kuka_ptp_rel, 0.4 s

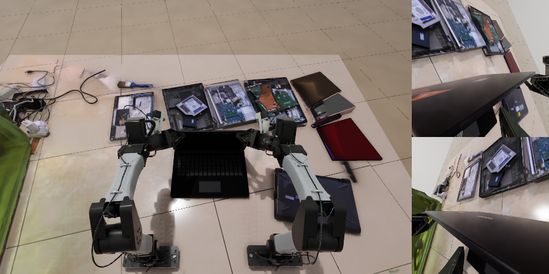R joints -2 85 63 -17 -47 22, 398 -119 237, 55 71 -43, 27 -64 -72, 42. L joints 4 85 64 -19 50 -18, 397 131 241, 55 -72 -42, -30 -64 71, 42. Camera -99 30 948, 57 -1 -82, -1 -100 0

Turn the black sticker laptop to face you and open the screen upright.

R: PTP_REL {A1 2.97, A2 7.90, A3 9.95, A4 -2.68, A5 7.05, A6 8.53}
L: PTP_REL {A1 -3.21, A2 7.58, A3 9.58, A4 -2.17, A5 -7.71, A6 -8.84}
L: GRIP(42.4)
